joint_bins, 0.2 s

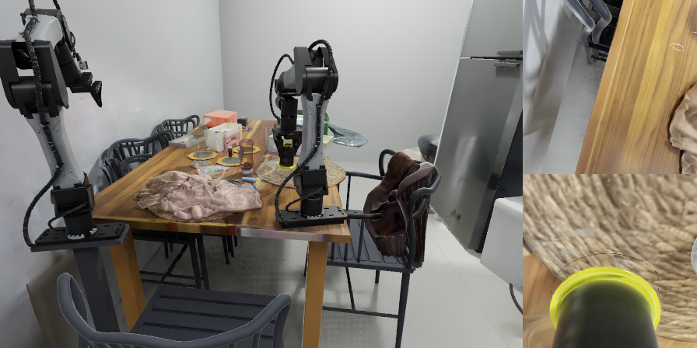R joints 1 90 70 -68 -1 -7, 278 -302 120, 2 1 -100, 14 -99 -1, 52. L joints 12 76 98 -85 6 10, 271 347 314, 46 -1 -89, 0 -100 2, 93. Camera -727 -57 451, 92 -14 -37, -15 -99 0

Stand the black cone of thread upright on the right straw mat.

118 146 155 120 125 121 134 128 128 128 128 128 128 255
